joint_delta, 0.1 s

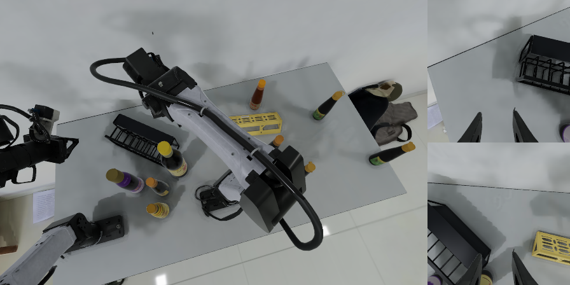R joints 29 72 67 -57 13 21, 282 -118 210, 52 4 -85, 7 -100 0, 32. L joints 6 59 46 -44 19 26, 267 205 161, 55 -26 -79, -43 -90 0, 32. Camera -66 -165 715, 36 -9 -93, -26 -97 -1

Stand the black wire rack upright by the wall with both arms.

R571533464563561590499 L477503412604559545501
